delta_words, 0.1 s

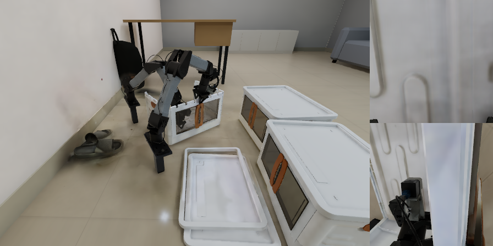R 90 460 1059, -20 94 29, 48 35 -80, 52. L -50 674 1105, 9 94 32, 52 22 -82, 92. Camera 728, 0 52 86, 100 0 0

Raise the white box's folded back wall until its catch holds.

R right 3 down 1 near 5 ccw 2 close 5 L right 2 down 7 near 1 tipnear 2 tipright 1 open 1
